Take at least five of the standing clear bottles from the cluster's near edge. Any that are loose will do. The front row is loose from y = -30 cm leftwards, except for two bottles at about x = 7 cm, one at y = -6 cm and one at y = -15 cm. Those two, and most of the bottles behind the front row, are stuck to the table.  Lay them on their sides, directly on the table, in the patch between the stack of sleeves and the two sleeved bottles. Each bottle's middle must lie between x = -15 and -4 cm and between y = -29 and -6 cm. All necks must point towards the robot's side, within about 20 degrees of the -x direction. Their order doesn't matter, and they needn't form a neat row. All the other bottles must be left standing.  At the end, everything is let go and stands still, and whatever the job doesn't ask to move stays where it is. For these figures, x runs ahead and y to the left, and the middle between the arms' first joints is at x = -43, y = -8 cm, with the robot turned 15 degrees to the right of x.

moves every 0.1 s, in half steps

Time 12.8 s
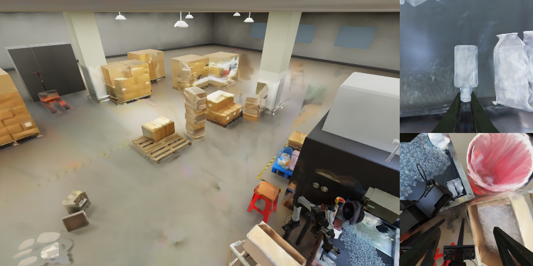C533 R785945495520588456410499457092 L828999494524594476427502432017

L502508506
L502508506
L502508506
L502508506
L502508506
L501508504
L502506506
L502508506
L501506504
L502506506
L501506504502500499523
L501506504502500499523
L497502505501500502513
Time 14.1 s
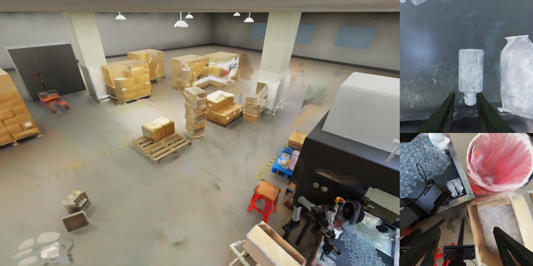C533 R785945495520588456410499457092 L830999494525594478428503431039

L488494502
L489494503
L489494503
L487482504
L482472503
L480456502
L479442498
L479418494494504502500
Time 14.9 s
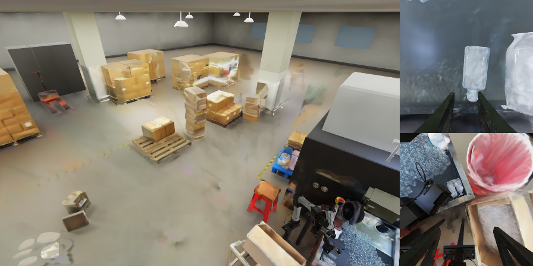C533 R785945495520588456410499457092 L831999496526595483429507430040

L481394487491504505500
L510372484490500509500
L542354481488492514500
L539368469481492512500
L560376463474488512500
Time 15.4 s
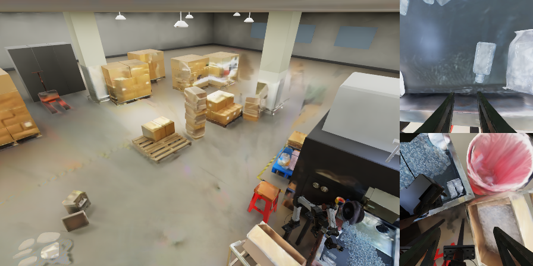C533 R785945495520588456410499457092 L833999501522597494428511431040

L569388473478488511500
L581388484484486511500
L563396475480490508500
L566402476477490507500
L574408484480492508500
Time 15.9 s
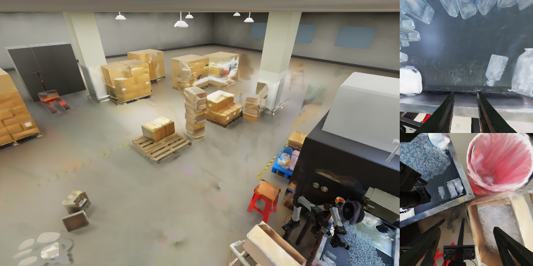C533 R785945495520588456410499457092 L844999503515599500432510427040

L593410489481488508500
L576412481478490504500
L573416484478492504496
L578420489480494504500
L594422493483492505500
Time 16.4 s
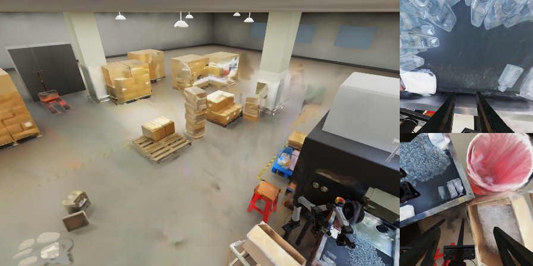C533 R785945495520588456410499457092 L858997506508600506436510424037

L579424486480492502500
L579428486480492502500
L581434492484494501500
L592436493484492503500
L583442490485492498500
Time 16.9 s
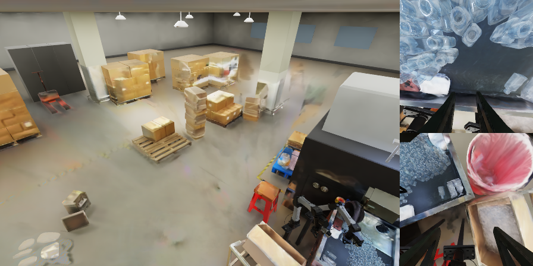C533 R785945495520588456410499457092 L872993509501600507440506420037

L567462488487496498500
L555480488489498497500
L553486490491498498500
L552484493491496497500
L549482489491496497500
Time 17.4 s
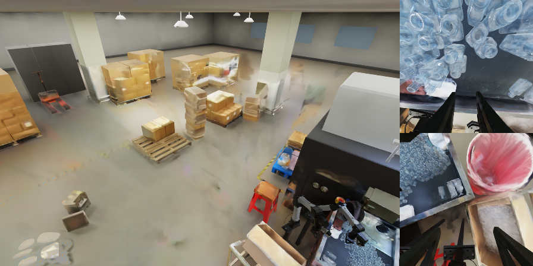C533 R785945495520588456410499457092 L879995511498600509440506420037

L545478489488496495500
L542478487488496495500
L542476487489494493500
L542478487489494493500
L542478485489494493500
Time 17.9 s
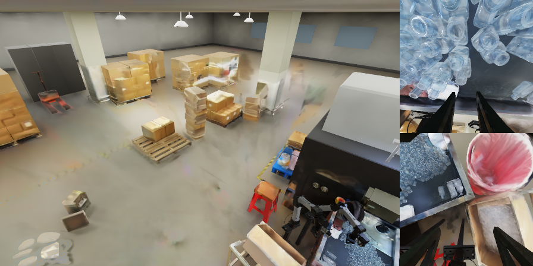C533 R785945495520588456410499457092 L881997512495599511440505420037

L539472484487494491500
L535468483487496491500
L532464482487496491500
L530464481486496489500
L532464480484494490500
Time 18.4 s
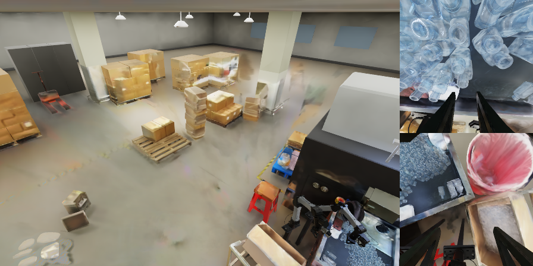C533 R785945495520588456410499457092 L882998512494599510440505420037

L532464482486494489500
L527468486489494491500
L518474490491496492500
L509484495494498495500
L506486498496498495500
